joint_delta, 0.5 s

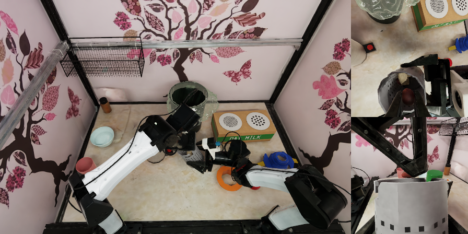R joints 32 85 29 54 -47 0, 247 0 222, 18 98 -2, 98 -18 -1, 76. L joints -50 93 104 -71 -4 -38, 253 15 294, 39 -34 -86, -24 -94 26, 17. Camera -132 62 905, 65 0 -76, -2 -100 -1

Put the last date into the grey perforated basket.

R500500500500500500459 L495477489518488495496
